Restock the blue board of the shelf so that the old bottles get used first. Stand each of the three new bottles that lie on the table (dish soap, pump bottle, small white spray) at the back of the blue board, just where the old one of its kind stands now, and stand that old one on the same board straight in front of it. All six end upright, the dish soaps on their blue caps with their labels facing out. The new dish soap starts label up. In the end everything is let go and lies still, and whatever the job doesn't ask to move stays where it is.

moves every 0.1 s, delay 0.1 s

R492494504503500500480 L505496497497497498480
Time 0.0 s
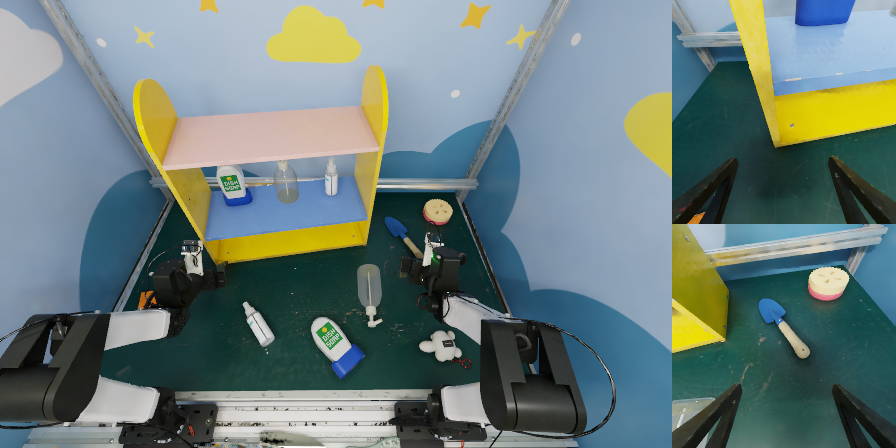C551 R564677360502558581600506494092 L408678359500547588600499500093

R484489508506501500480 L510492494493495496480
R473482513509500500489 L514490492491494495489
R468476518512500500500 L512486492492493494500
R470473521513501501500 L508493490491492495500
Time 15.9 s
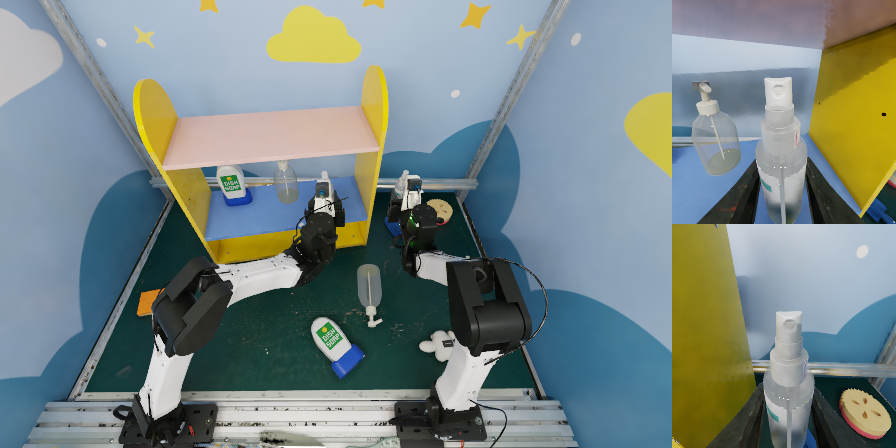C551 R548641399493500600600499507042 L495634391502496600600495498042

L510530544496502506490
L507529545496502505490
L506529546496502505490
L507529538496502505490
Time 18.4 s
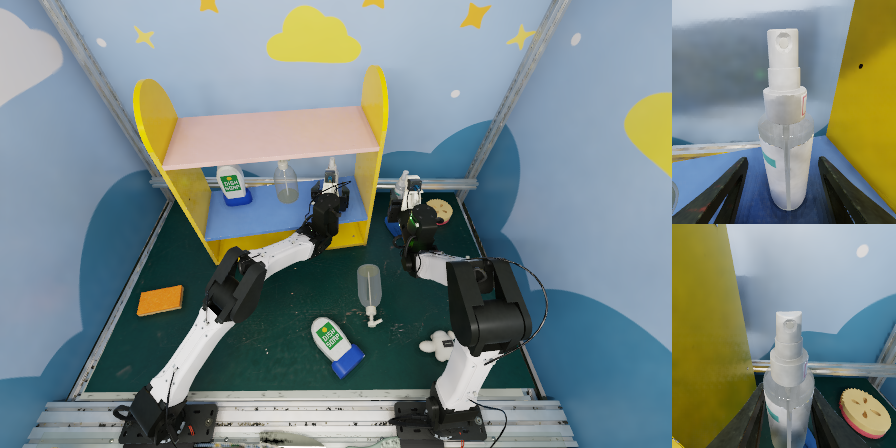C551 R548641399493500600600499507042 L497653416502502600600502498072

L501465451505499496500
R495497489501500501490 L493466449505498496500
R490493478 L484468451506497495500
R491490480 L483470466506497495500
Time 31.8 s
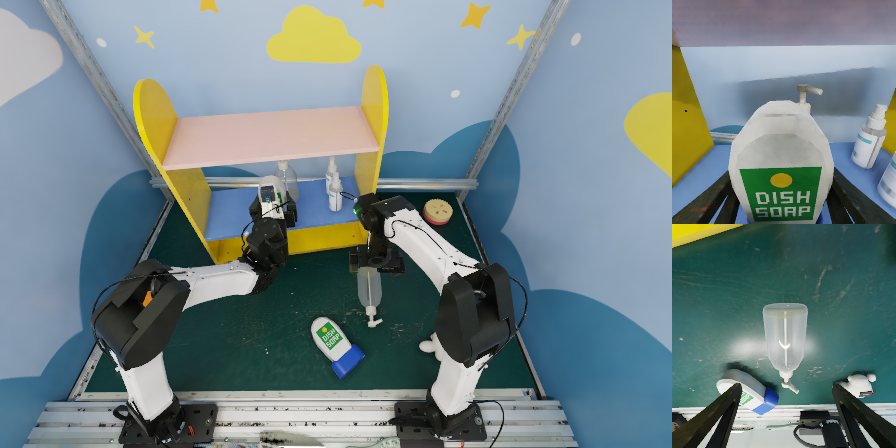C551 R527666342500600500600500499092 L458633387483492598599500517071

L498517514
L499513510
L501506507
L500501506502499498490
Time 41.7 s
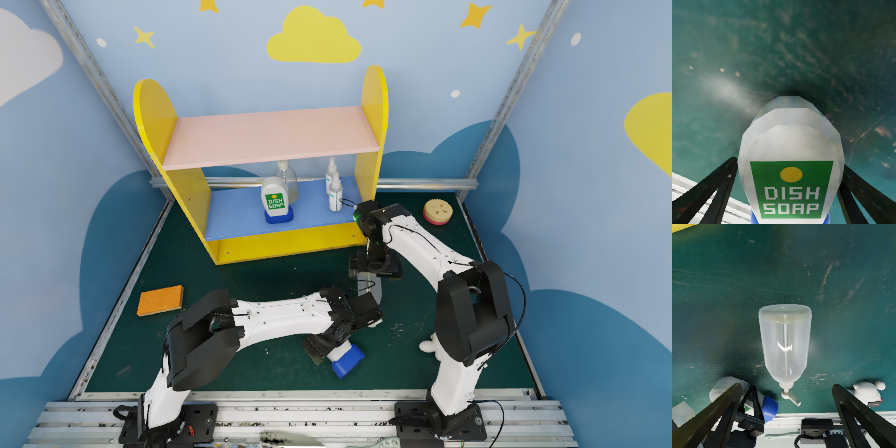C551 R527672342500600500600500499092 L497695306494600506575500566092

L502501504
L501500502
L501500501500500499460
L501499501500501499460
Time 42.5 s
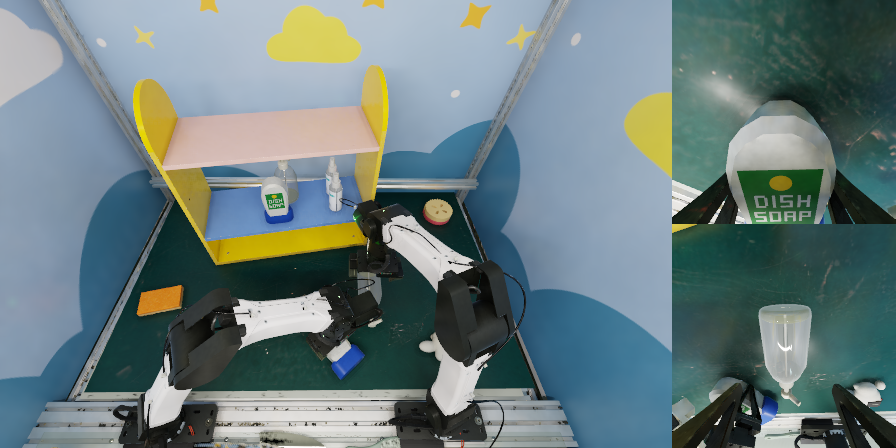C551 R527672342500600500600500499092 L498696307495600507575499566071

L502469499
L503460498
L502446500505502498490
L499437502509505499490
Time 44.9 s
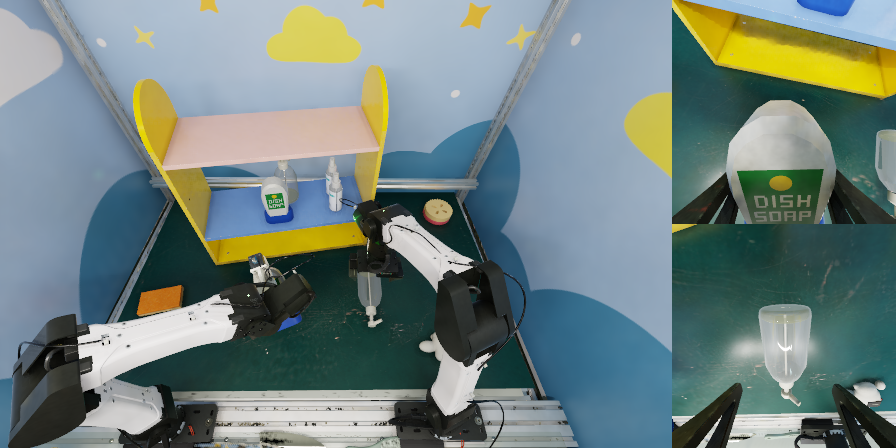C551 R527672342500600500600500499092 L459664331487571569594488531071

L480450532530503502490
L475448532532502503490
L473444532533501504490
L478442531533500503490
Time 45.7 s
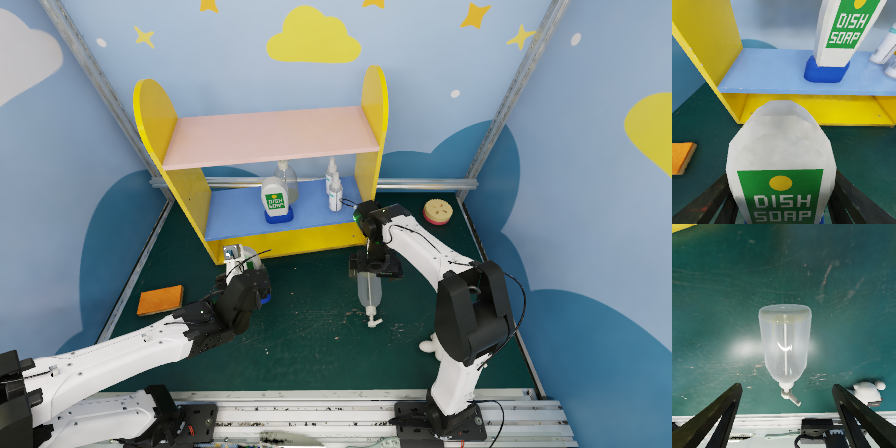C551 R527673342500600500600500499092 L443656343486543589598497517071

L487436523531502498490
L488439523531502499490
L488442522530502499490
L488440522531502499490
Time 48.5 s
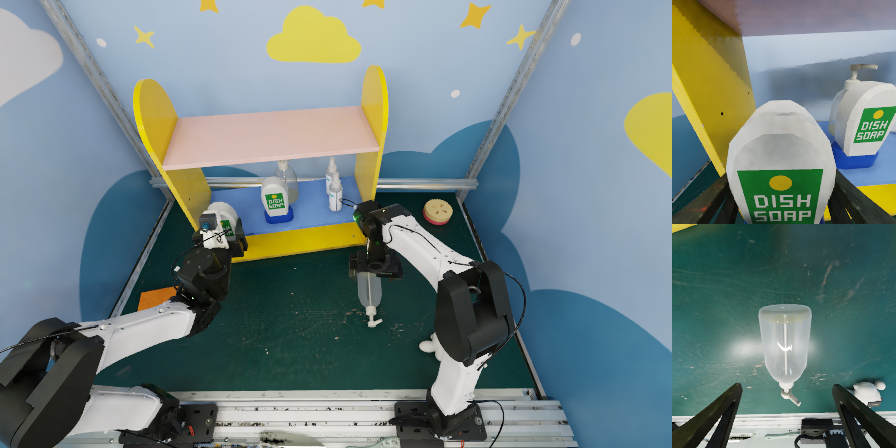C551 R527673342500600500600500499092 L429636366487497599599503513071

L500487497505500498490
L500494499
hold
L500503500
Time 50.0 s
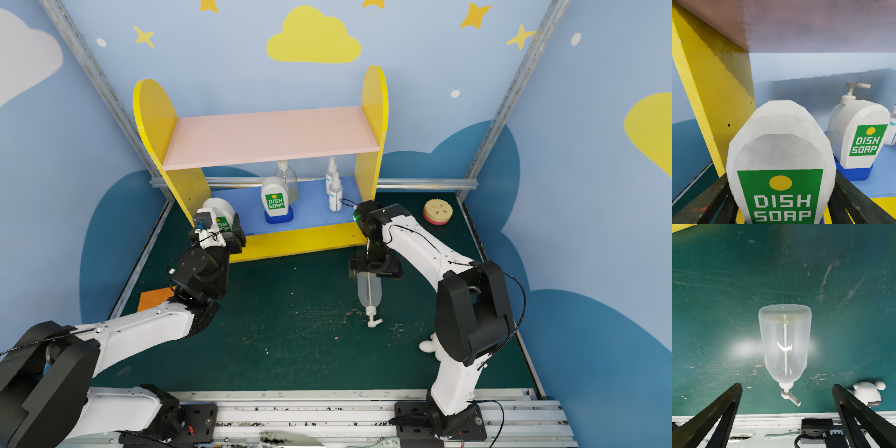C551 R527673342500600500600500499092 L429632365486492599599500514071

hold
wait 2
R500510500500499500500 L500499510501501500490
R500520500 L499498520
R500530500 L498502533500501500490
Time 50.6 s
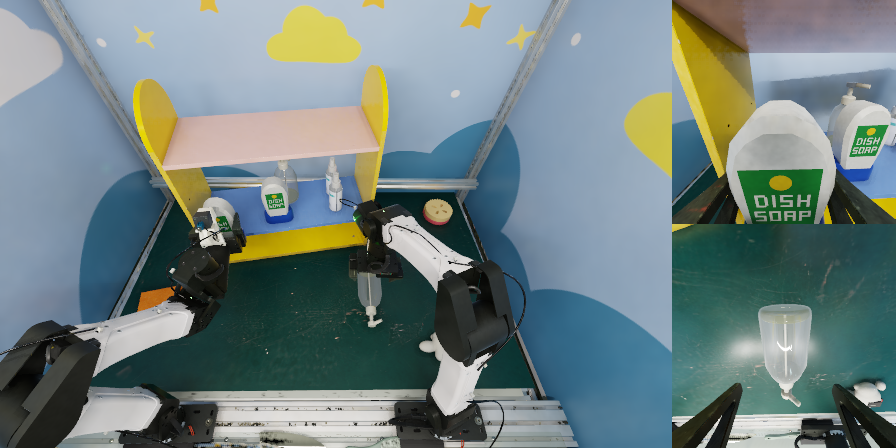C551 R527675341500600499600500499092 L429631367486492599599500514071

R499534502 L496508541498502500490
R497531505 L497511539497503500490
R496525507 L498510540498503500490
R496520508503499502500 L499508541498503500490
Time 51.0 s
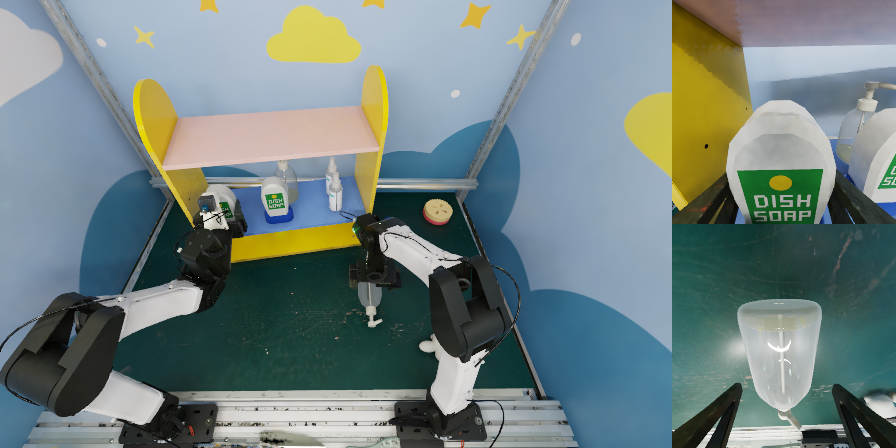C551 R528685340501600497600499499092 L426633380485493599599501515071

R496519507503499501500 L499508544499503500490
R497517505 L497509544499503500490
R498515503 L496511544499503499490
R498511503 L496512541498503499490
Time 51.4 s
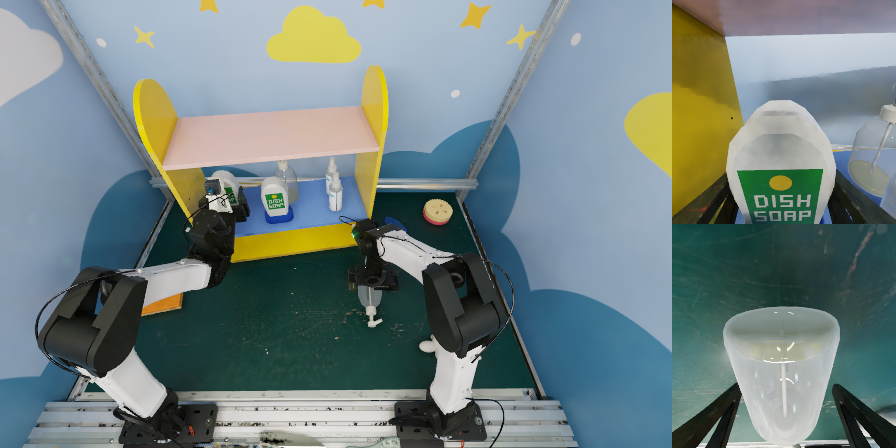C551 R528690341501600498600499499092 L425633394485493599599502515071

R498507504 L496514538498503499490
R497505504 L496515534498503499490
R498504503 L498513526500503499490
R498503502 L499511520502502499490
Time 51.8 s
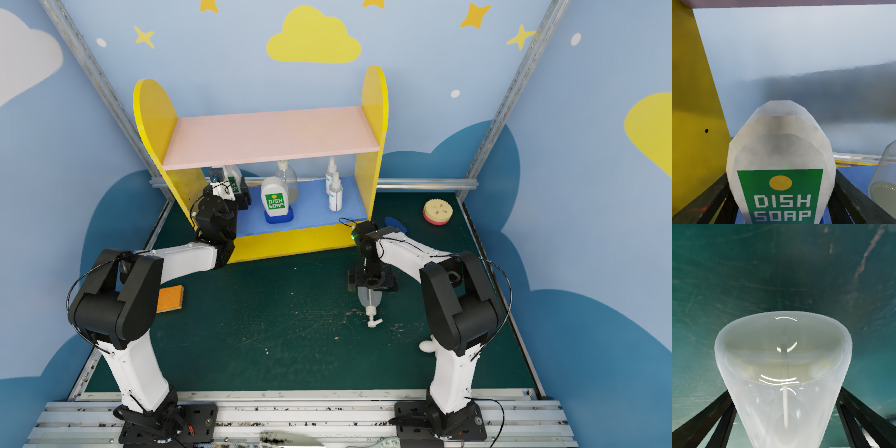C551 R528691341501600499600499499092 L424636406485493599599502515071

R498502501 L500510511
R499501501 L501507507502502499490
L500503504
L499503503
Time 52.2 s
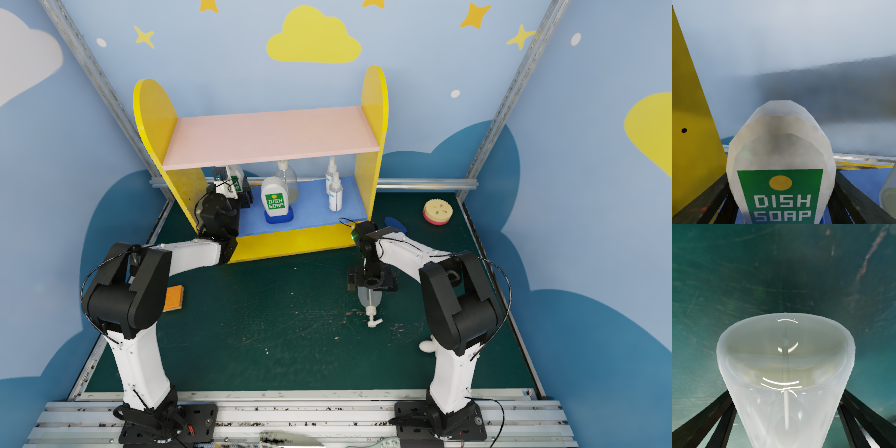C551 R527692342500600499600500499092 L424638408486494599599502514071

R499502500500499501460 L499503503
R500501500500499500460 L499503502
R500501500500499500460 L499503502
R500501499500499500460 L499503502
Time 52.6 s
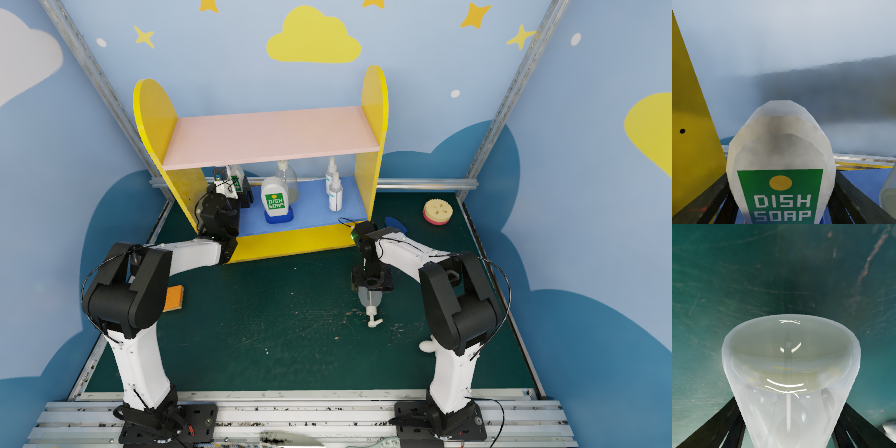C551 R527692342500600500600500499069 L424638408486493599599502514071

R500491500501499501460 L499503502501501499522
R500481501501500501460 L499503501500501499522
R500471501 L500503501499500499520
R499462502 L500510500496500500500
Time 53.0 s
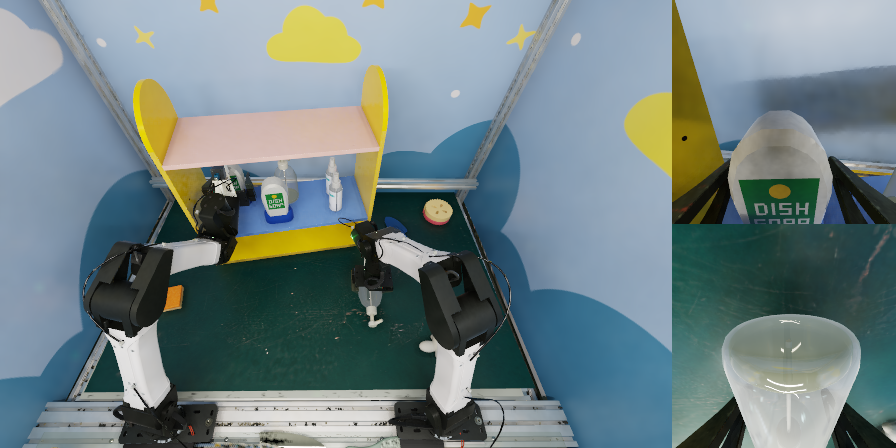C551 R527691341501600498600499500069 L424635409487488598599500513092

R495450501503504502490 L502513492495499500500
R491442497504508502490 L504511484495499500500
R492450496504508502490 L504511485495499500500
R491457493503515502490 L503504477497498500500
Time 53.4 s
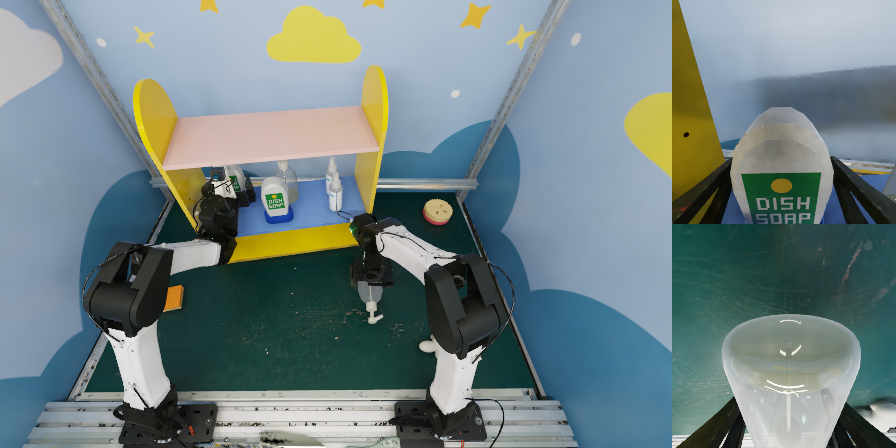C551 R525681341500600500600500498069 L423639407487492599599500513092

R493464491501522502490 L505494470
R493467491501525502490 L506491458
R491467492503526502490 L507488452
R492469494504524502490 L505489455
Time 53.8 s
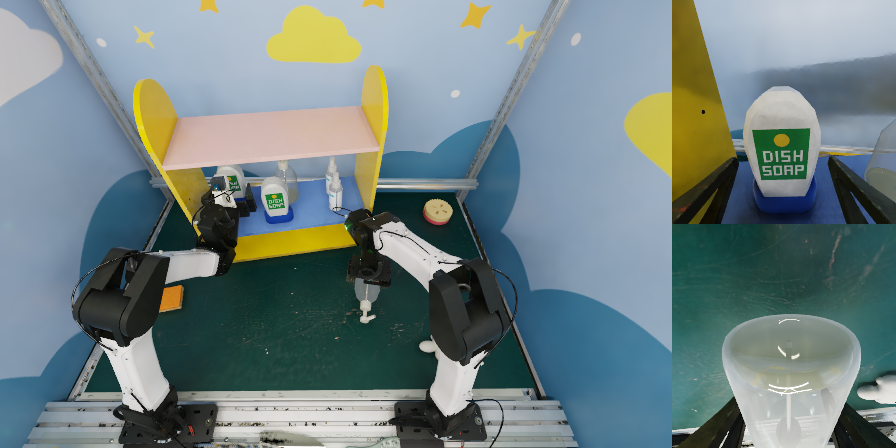C551 R523677338501600497598498480069 L425640398487493599599501513092

R492470495504523503490 L508491455500497499500
R493471497504523503490 L509494455499497499500
R493472497504523503490 L512498451498496499500
R494473498504518503490 L507499463498496500500
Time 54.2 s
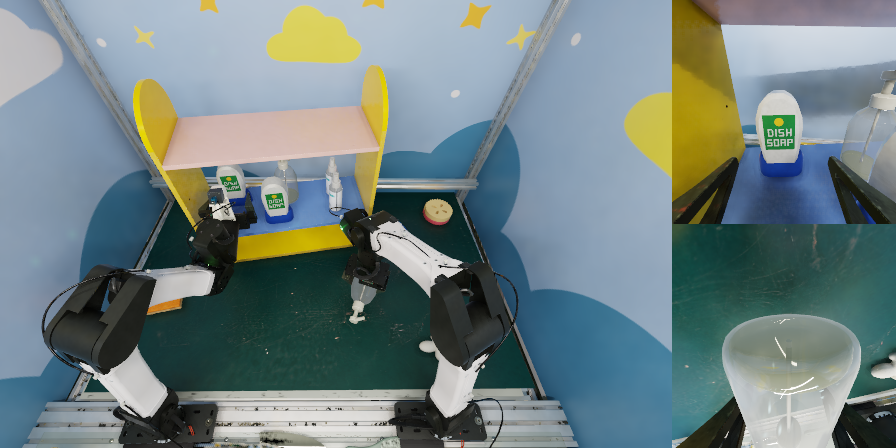C551 R521674336502600497593497462069 L429637385487492599599500513092

R494474497504518503490 L510503466496495500500
R493474496504519502490 L514509467494495501500
R493474495504521502490 L518514463492495502500
R493475496504521502490 L527515467491496502500
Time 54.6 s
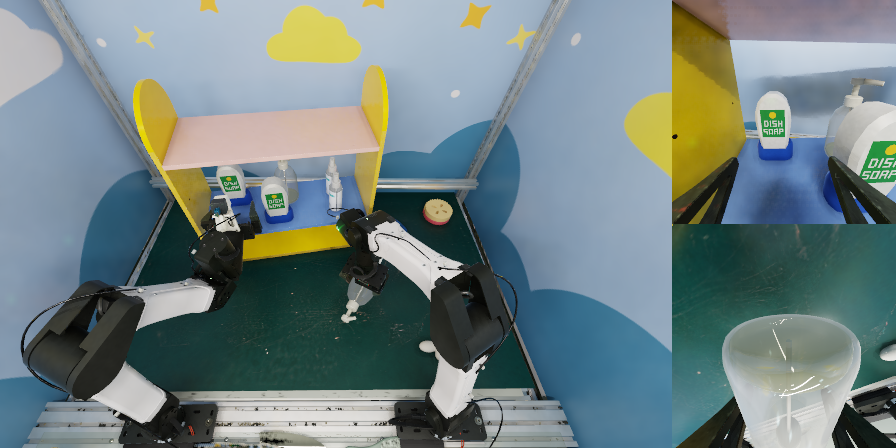C551 R519673335502600497586496449069 L436635375487493599599498513092

R496477498504521503490 L529514474491495502500
R498478500504521503490 L532515478491494503500
R498479501504517503490 L522512484493494503500
R498479501504512503490 L523509487494494502500
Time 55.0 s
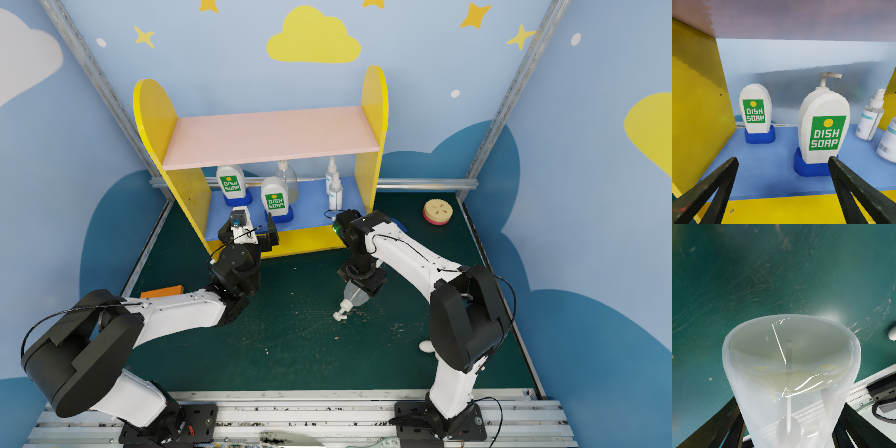C551 R518672334502600496576496436069 L449636368488496599599498512092

R498479501504508503490 L526513489493494502500
R498479501504506503490 L531516489492494503500
R498479501504504503490 L525517490492496504500
R498481501504503503490 L516516499492495505500
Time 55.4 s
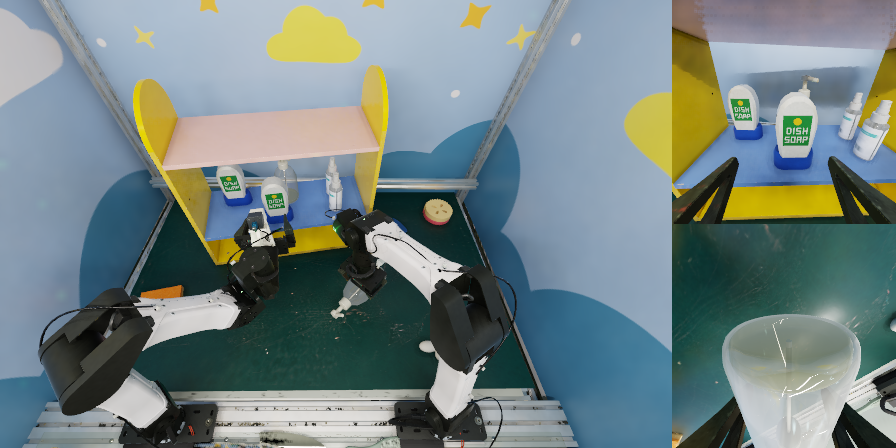C551 R518670334501600498573498431069 L460635365487497599599496513092

R499488500502502502490 L511516506493495506500
R500497499 L509515508493495506500
R500502499 L503516509494497506500
R500503500 L498515509494498505500
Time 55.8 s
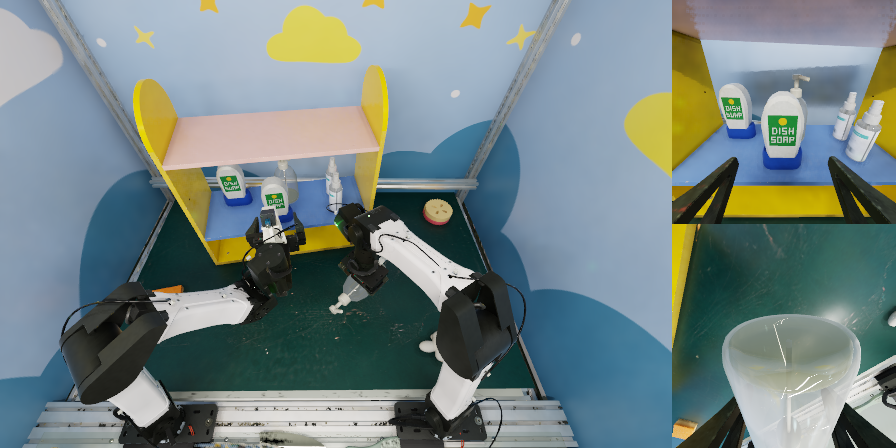C551 R518666334499600500571501430069 L463635368484498599599496516092

R500503500 L497513509495499505500
R500503501 L496512510495499505500
R500503501 L497513509495500505500
R500503501 L499513509495500505500
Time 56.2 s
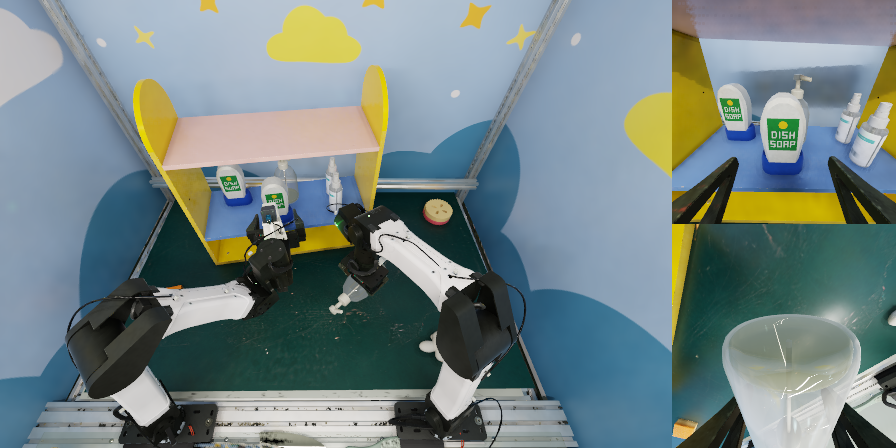C551 R518666334499600500571501430069 L462635371482498598598496518092

R500503501 L499513509495501505500
R500503501 L500513509495501505500
R500503501 L500513505495501505500
R500503501 L501514503494501505500
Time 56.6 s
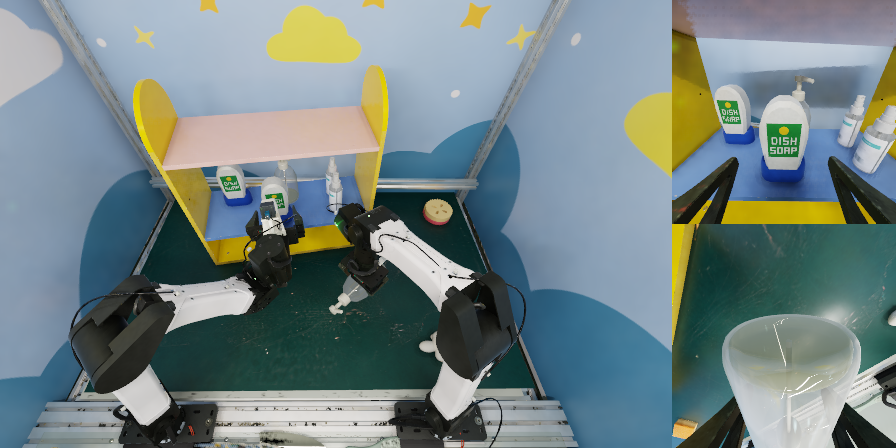C551 R518666334499600500571501430069 L461635374483497598598495517092

R500503500 L501514501494500505500
R500502500 L501514500494500505500
R500502500 L500513500495500505500
R500502500 L500513500495500505500
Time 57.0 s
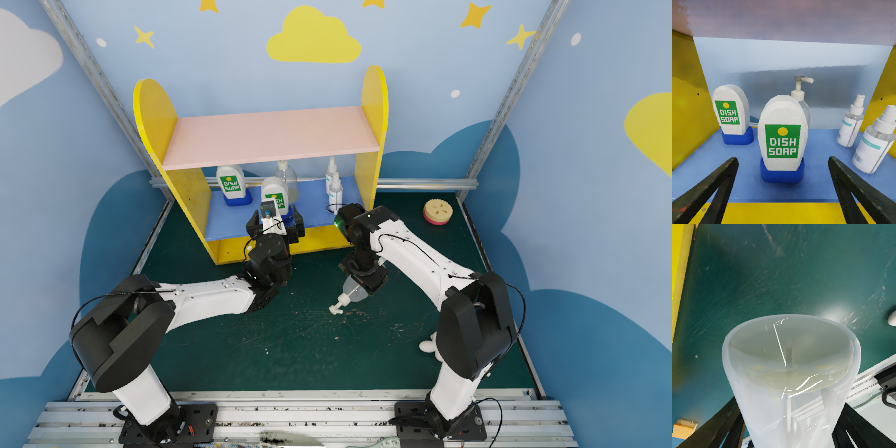C551 R518666334499600500571500430069 L461635374483498599599496516092

L500512500495500504500
L500510500496500503500
L500507500497500502500
L500504500
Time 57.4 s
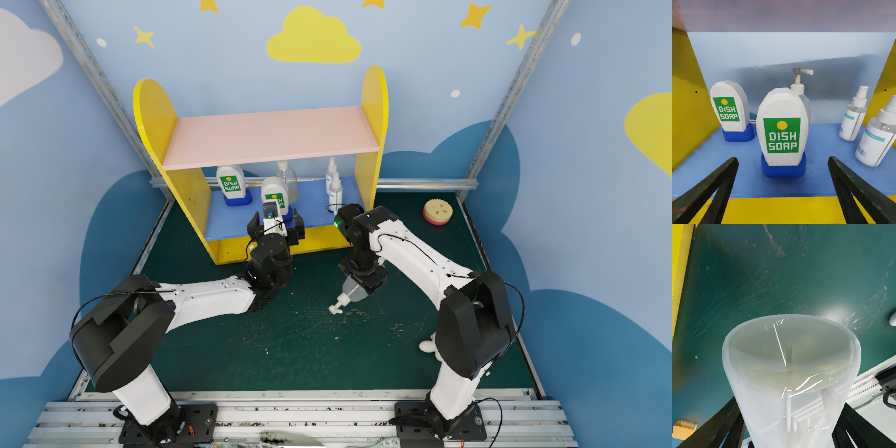C551 R518667334499600500571501430069 L461638374484501599599500516092

L500502500
hold
hold
hold
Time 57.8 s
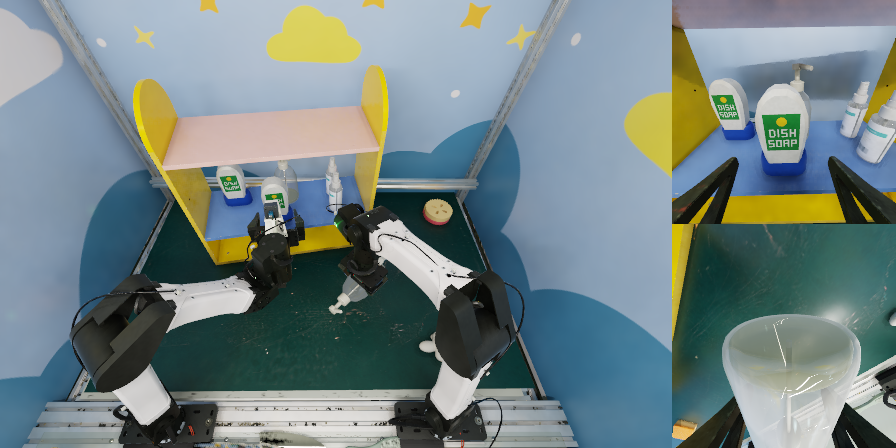C551 R518667334499600500571501430069 L461638374484502599599500516092

hold
R494511499 L498501509
R487521498499500499490 L497502518
R478531497 L495502528
R471535498 L495499532501501500500
R476527500500502501490 L498496525
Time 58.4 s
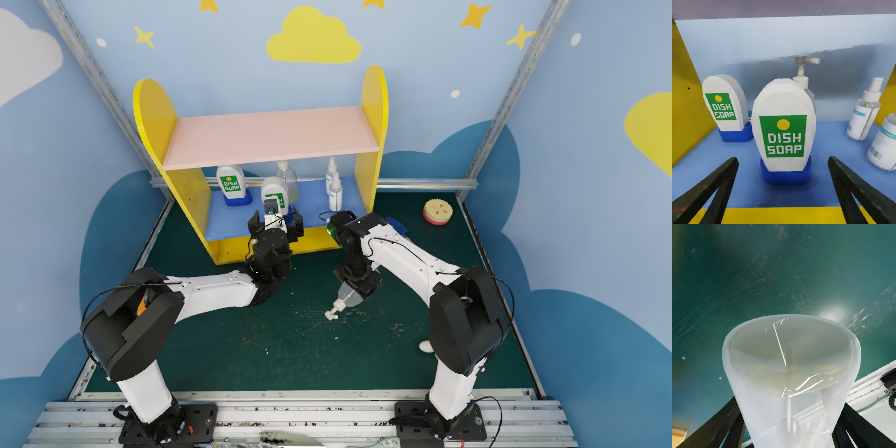C551 R512675332501600497573498432069 L459641381482503598598501518092

R483529502 L499496521
R490533504501503502490 L501495519
R495537503 L500495519
R496536504 L499495517
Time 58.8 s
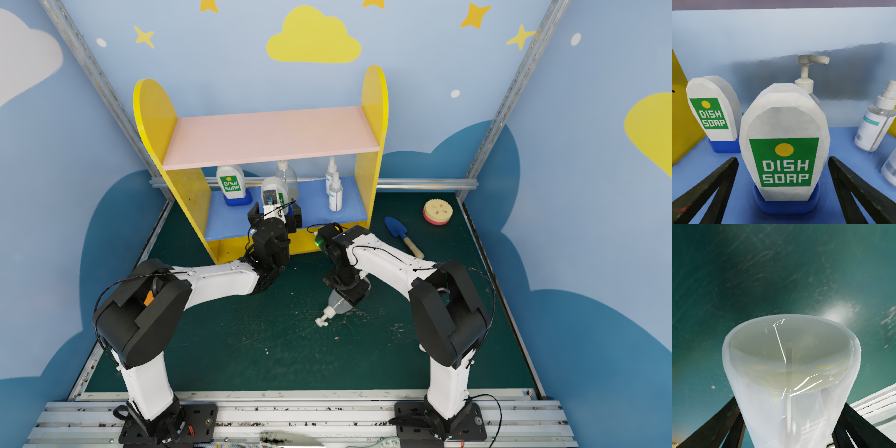C551 R509685332501600497573497431069 L458641388483502599599501517092

R496524506503502502490 L500495511501500500500
R494514508504501503490 L502495506
R495505507504501502490 L503495503
R497503504502501501490 L502495502
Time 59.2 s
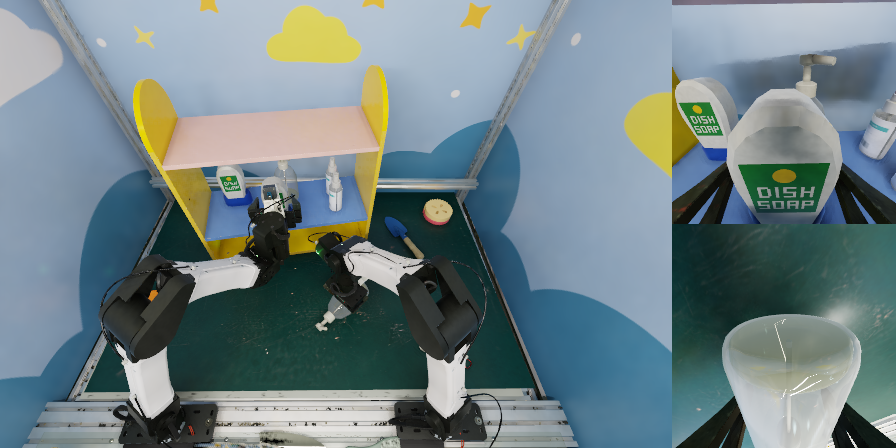C551 R508691333499600499572499431069 L458640391483503599599501517092

R499502501 L502495501
L502495501
R500502500 L502495501
L501495501
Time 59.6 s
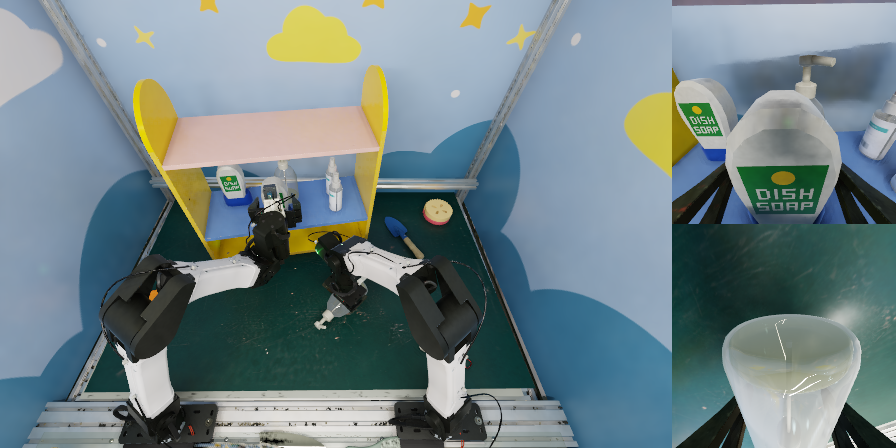C551 R507691333499600499572500431069 L458640391483502599599500517092

L501497501501500500460
L501499500500500501460
R500500500500501500524 L500500500500500501460
R500500500500500500524 L500500500500500501460
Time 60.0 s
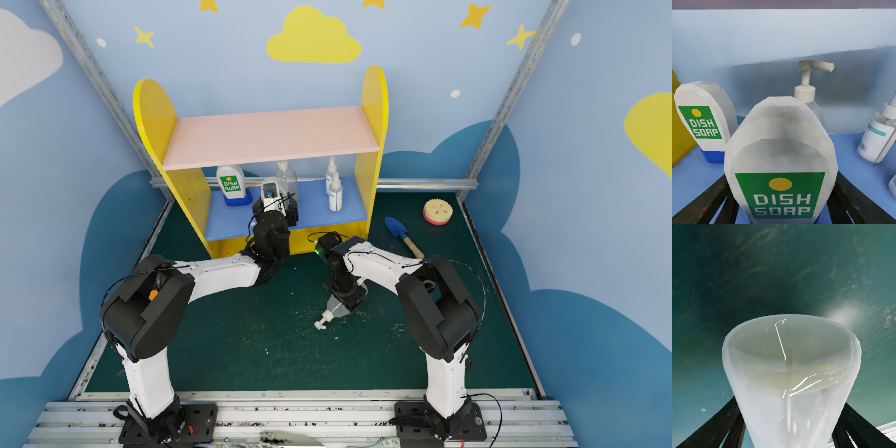C551 R507692333499600499572500430070 L458639391483502599599500517071

R500500500500500500522 L500490499501500500460
L499480499502500500460
R500495500 L497481494501500500490
R500491500 L493481489500500501490
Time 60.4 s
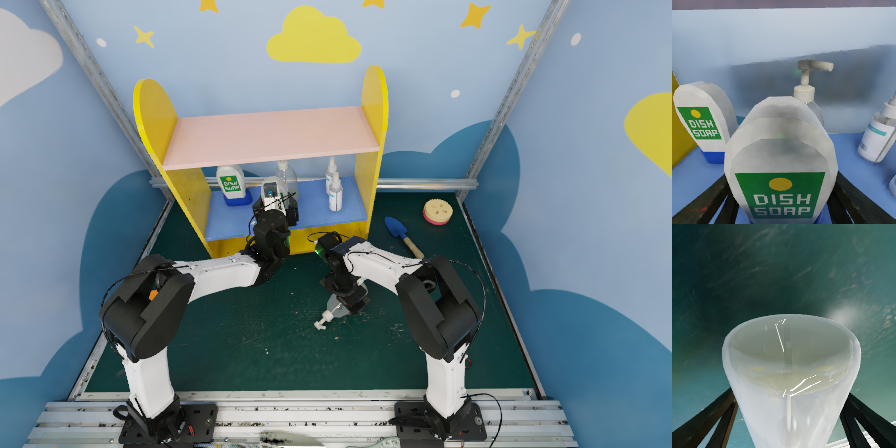C551 R507692333499600499572500430092 L458639391483502599599501517071

R499485501501500500500 L483480483502500499490
R499479502502500501500 L474478477504500498490
R498477503 L462476476504500497490
R499477502 L454474479503499498490
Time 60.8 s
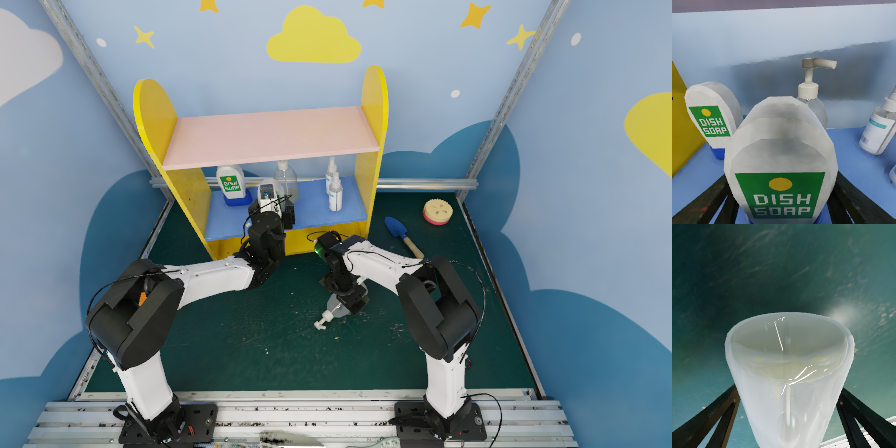C551 R507690333500600498572499430092 L454639387484505599599503516071

R500477502 L454473482503499498490
R500475502503500502500 L455470484505500497490
R500474502503500502500 L457469485506501497490
R499474502503500502500 L460468485507502496490
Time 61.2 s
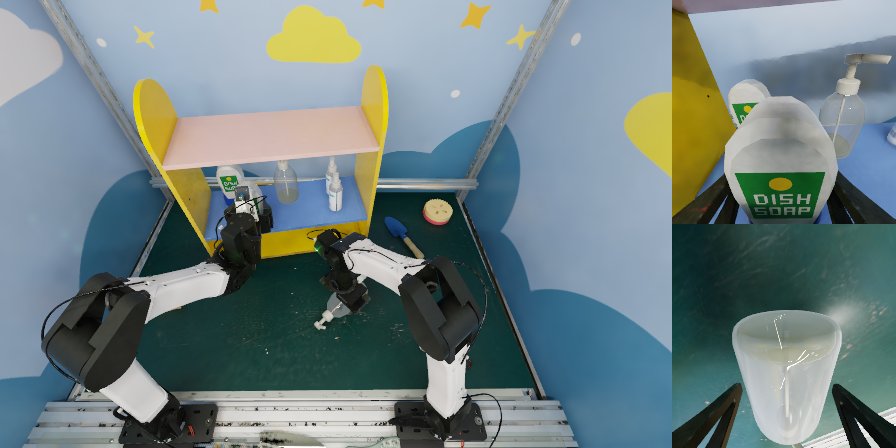C551 R507688333500600498572499430092 L438638383482509598598506518071

R499470502503500502500 L465473493508502496490
R500467502 L471480501509502496490
R501457501 L483486511509502496490
R502450500 L492489516510502496490
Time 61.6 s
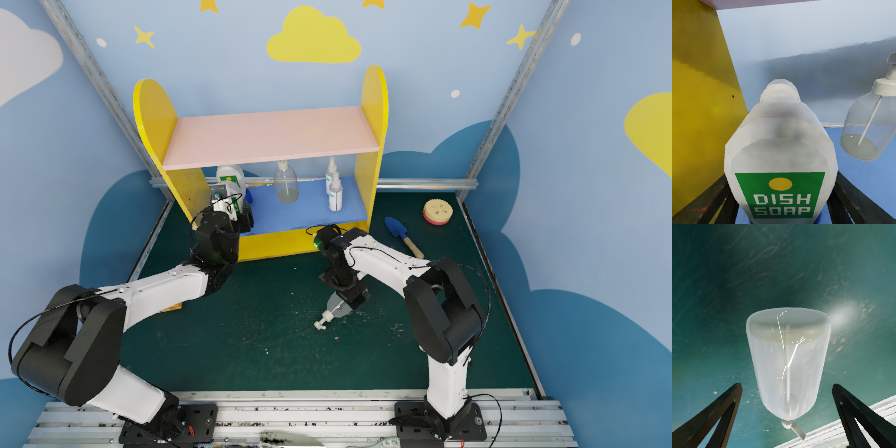C551 R507683333500600499572499430092 L428637384481510598598505519071

R504448498502492501500 L500486513510502496490
R506451496502484501500 L502481508510502496490
R511462496501478500500 L501481502508501497490
R514471498501475500500 L500481500507501497490
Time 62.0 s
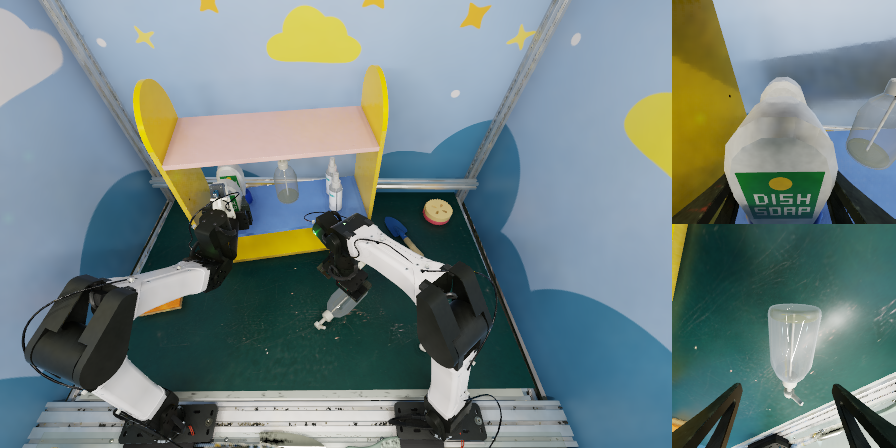C551 R507670334498600500578502437092 L427639387482508598598504518071

R512477499502472500500 L500481500507501497490
R511479500502471501500 L500481500507501497490
R507479500503470503500 L499482500507500497490
R504479501503470504500 L498482500507500497490
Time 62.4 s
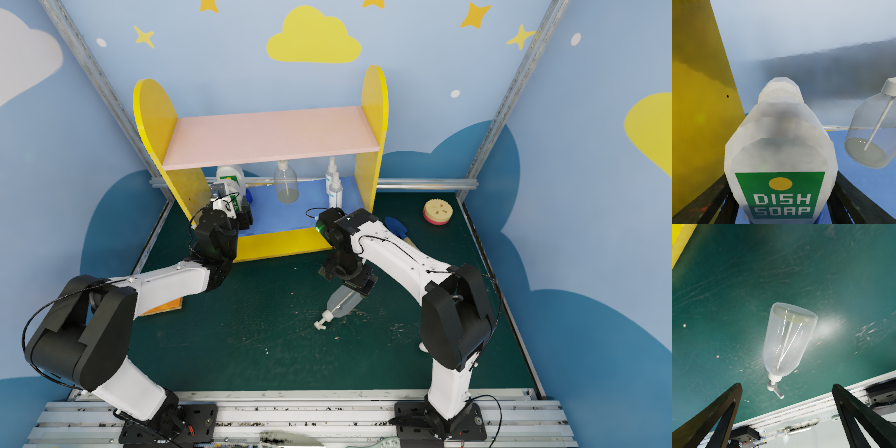C551 R509669333500600498591499459092 L427639387483507598599504517071

R506483499502469504500 L498483500507499498490
R507487496501469503500 L498485500506499498490
R507487497501469503500 L499489499504499499490
R507487497502469503500 L499493499
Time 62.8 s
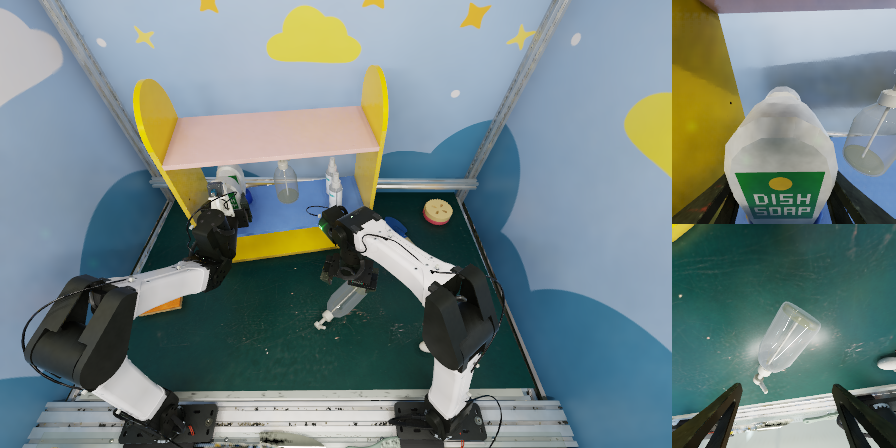C551 R510667333499600498599501485092 L427636388483503599599501517071

R505488500503469504500 L499496499
R503488504505469505500 L499497499
R503490504505469505500 L499497499
R504491503504469504500 L500497499
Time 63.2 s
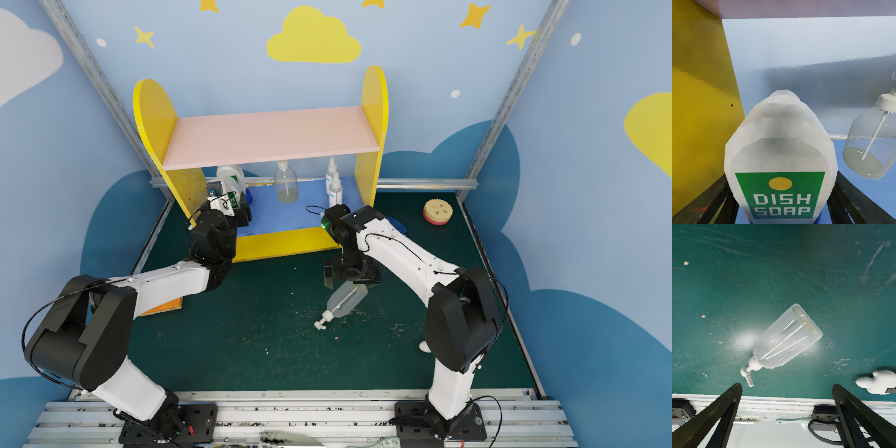C551 R511667334498600498599502513092 L427635388483502598598501517071

R504491502504469504500 L500497499
R504492501503469504500 L500498499
R504492501503469504500
R504492501503469504500
